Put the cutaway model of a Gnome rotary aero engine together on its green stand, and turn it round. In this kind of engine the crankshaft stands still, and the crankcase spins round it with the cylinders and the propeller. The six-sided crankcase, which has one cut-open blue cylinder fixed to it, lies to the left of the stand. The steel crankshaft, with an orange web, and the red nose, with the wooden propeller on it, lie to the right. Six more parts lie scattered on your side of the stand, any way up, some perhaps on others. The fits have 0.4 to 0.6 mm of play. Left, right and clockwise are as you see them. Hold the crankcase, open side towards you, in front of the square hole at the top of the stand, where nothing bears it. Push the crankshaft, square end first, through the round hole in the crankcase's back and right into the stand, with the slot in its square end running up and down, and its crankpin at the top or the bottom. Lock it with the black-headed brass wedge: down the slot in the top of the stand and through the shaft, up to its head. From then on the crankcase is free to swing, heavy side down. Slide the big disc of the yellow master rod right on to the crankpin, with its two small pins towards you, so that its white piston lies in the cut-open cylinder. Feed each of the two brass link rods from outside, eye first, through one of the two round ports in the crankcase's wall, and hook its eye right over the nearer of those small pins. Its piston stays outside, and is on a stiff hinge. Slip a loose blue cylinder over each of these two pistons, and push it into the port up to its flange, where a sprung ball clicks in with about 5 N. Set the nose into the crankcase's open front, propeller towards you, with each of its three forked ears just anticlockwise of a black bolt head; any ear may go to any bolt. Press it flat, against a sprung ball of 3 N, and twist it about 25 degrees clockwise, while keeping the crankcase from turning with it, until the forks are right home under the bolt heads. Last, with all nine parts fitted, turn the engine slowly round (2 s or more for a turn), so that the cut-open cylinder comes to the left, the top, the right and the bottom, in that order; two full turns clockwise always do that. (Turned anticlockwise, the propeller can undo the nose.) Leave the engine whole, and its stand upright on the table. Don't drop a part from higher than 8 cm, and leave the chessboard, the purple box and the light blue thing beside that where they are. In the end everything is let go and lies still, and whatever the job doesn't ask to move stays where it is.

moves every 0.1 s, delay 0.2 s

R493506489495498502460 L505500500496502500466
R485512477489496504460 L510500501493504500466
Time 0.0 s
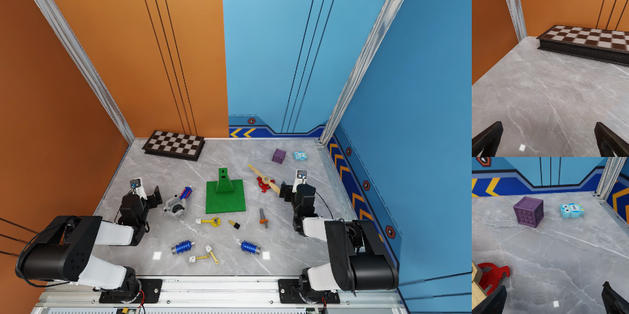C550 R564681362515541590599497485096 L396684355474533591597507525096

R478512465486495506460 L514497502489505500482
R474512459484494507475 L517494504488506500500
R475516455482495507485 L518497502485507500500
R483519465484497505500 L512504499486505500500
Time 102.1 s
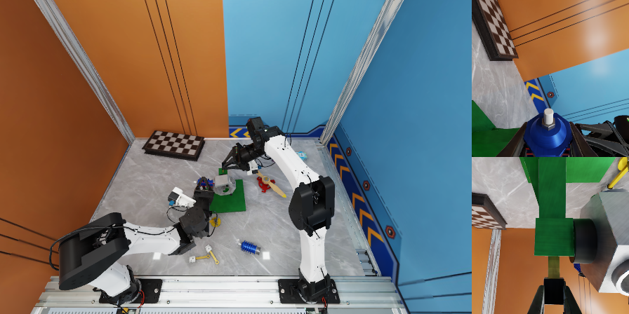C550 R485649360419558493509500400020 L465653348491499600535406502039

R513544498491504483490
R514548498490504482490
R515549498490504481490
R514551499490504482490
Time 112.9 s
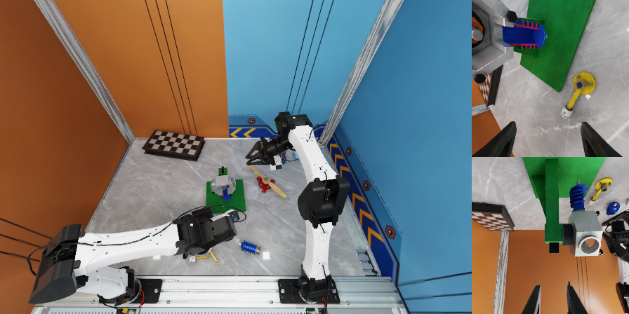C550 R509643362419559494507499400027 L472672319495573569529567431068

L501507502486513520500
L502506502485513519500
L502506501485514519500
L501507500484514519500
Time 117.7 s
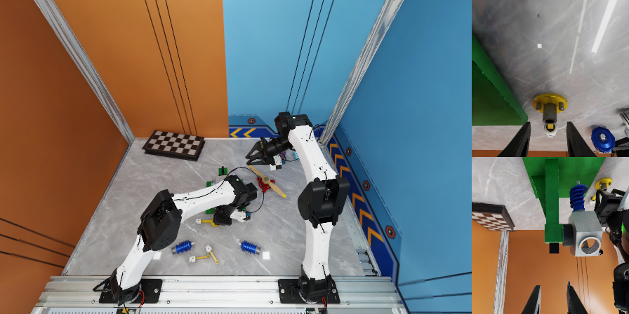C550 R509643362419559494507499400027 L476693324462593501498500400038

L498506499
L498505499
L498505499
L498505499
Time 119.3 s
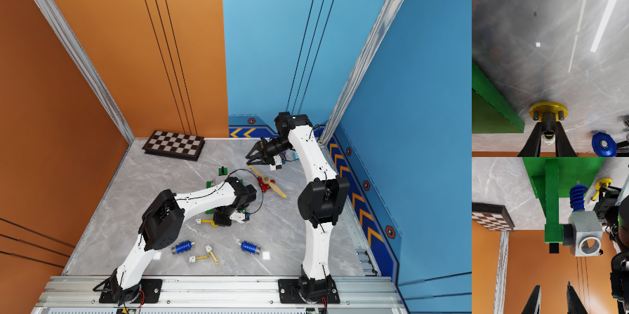C550 R509643362419559494507499400027 L476696324461592500500499400015

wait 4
L499489497501498501490
L498478494503495503490
L503466489509494500490
L509455485515493497490
L510455489521492495490
L509456494525491494490
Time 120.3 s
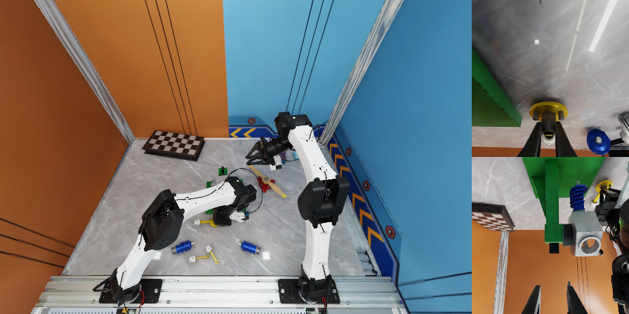C550 R509643362419559494507499400027 L475694322459591500505502400015

L503463502526489494490
L502472507527488493490
L503475511528487492490
L506474511529487490490
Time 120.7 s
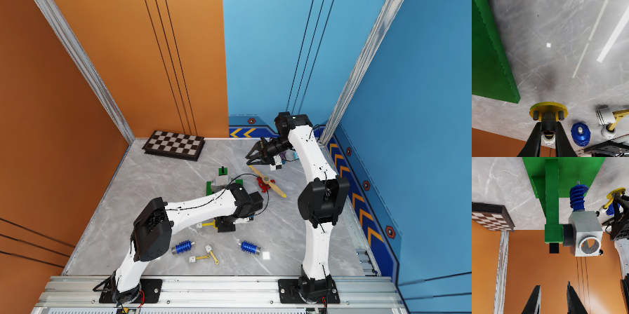C550 R509643362419559494507499400027 L479686318462591514512520403015

L509471511529487487490
L510470510529488486490
L509470511529488485490
L509470512529488484490
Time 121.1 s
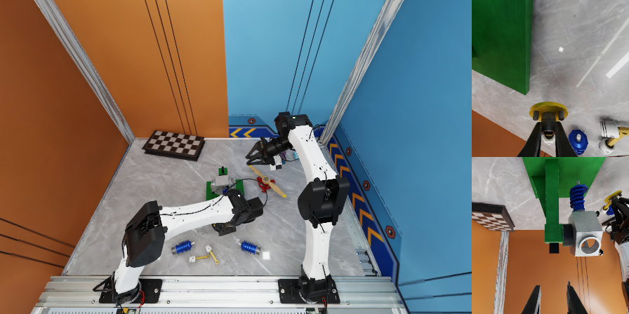C550 R509643362419559494507499400027 L479684319463588529525539411015

L509471512529488483490
L510470512529488482490
L510469512529488481490
L510468512528488480490
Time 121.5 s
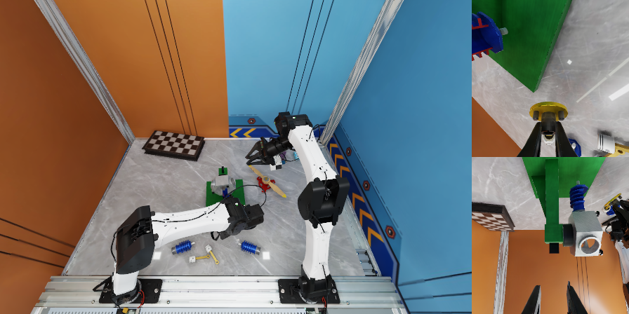C550 R509643362419559494507499400027 L480682320467584543539554425015

L510467512528488479490
L510467511528488478490
L510467511527488477490
L510466510527489477490
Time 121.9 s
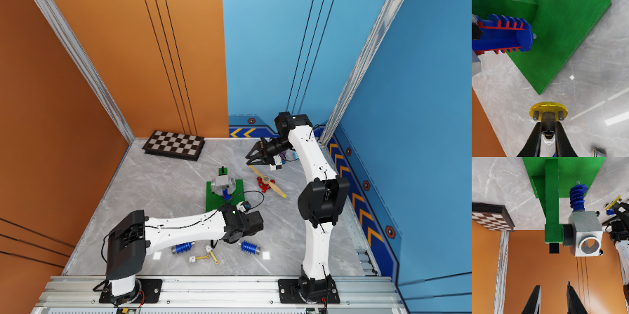C550 R509643362419559494507499400027 L481679321472578556553561442015

L510466511527489476490
L510465510527489476490
L510465510526489475490
L510464510526489474490
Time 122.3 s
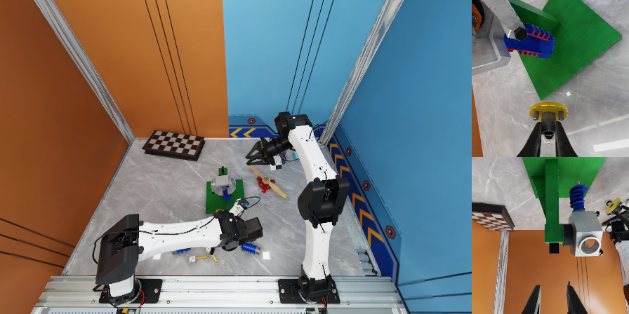C550 R509643362419559494507499400027 L482677322477570568568561460015

L509464509526490473490
L509463509525490473490
L509462508525490473490
L510462508525490472490
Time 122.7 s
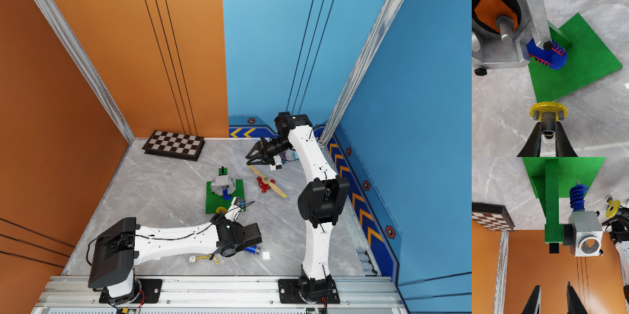C550 R509643362419559494507499400027 L483675323482561577581554477015

L509462507525491472490
L508462507524491471490
L511461508523493471490
L515460509522494470490
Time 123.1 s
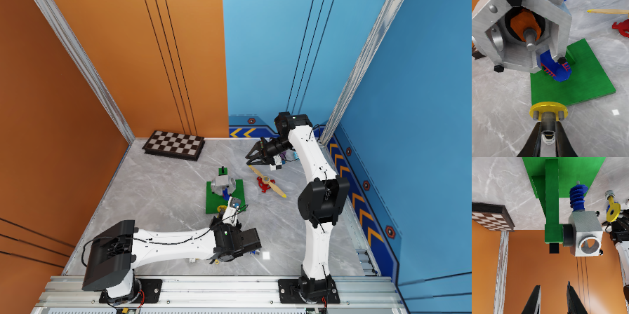C550 R509643362419559494507499400027 L485672324485551585591540491015

L510463510519495476490
L505466510516495482490
L500468510513495487490
L497470510511496489490
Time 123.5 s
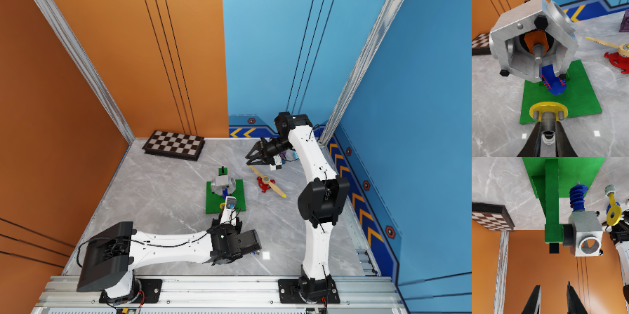C550 R509643362419559494507499400027 L487670325490543590597523499015

L495472510510496490490
L493472511510495491490
L495472510510496493490
L497472507509496494490
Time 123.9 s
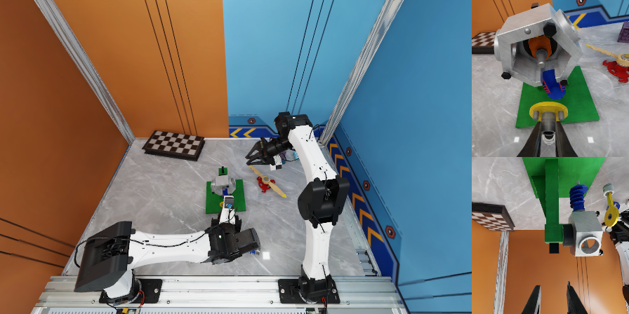C550 R509643362419559494507499400027 L487669327491540591598517502015

L497473505508497495490
L498473504508497495490
L498473504508498495490
L498473504508498495490
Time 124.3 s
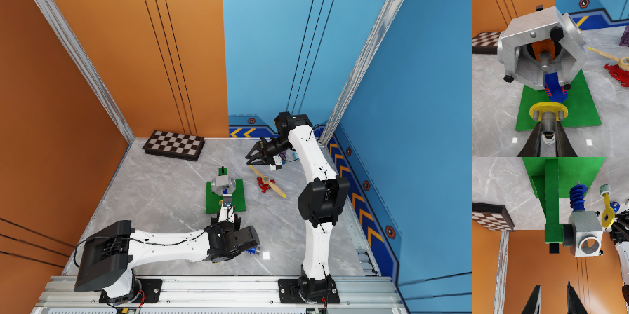C550 R509643362419559494507499400027 L486669328491539592599516503015

L498473504508498495490
L498476504507498496490
L498484503505498497490
L499493502503499499490
L501498501
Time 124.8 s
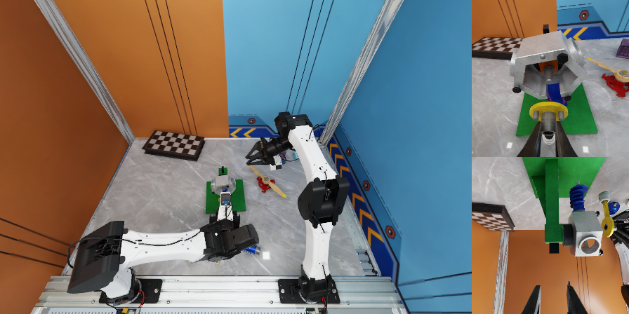C550 R509643362419559494507499400027 L486664329491535593599511506015

hold
hold
hold
hold
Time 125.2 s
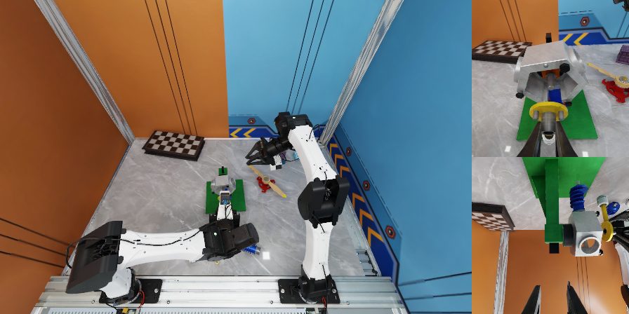C550 R509643362419559494507499400027 L486662329490532594599511507015

L506500496500500494490
L511499492500501488490
L514498494500502483490
L515498499500504480490
L509500503500503484490
L505502506499502489490
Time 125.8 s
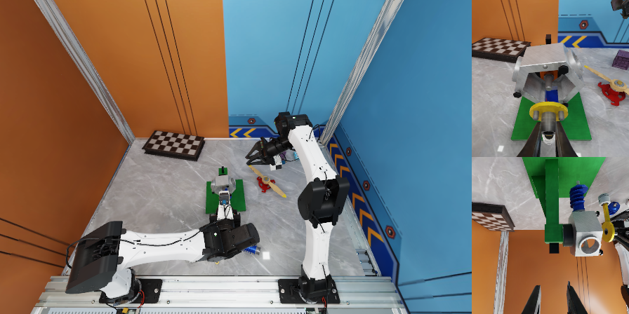C550 R509643362419559494507499400027 L487661329492532595600503507015

L504503508498502493490
L501505508497502495490
L500506507497502497490
L501505505497502497490
